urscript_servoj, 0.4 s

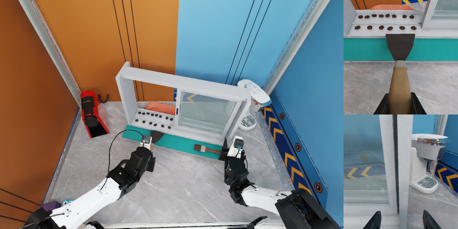R joints 25 81 17 58 39 4, 356 -259 174, 96 -25 -8, -25 -97 1, 52. L joints -38 73 40 -6 -17 -14, 319 125 143, 76 -21 -61, -27 -96 0, 27. Camera -54 52 901, 62 -4 -78, -3 -100 3
servoj([0.4277, 1.4061, 0.2971, 1.0081, 0.6891, 0.0780]) # right
rq_move(116) # right
servoj([-0.6601, 1.2699, 0.6929, -0.1005, -0.3031, -0.2504]) # left
rq_move(183) # left

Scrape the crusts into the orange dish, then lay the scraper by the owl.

servoj([0.4026, 1.4386, 0.3159, 1.0301, 0.6620, 0.0748]) # right
servoj([-0.6574, 1.3128, 0.7486, -0.1385, -0.2959, -0.2542]) # left
rq_move(255) # left
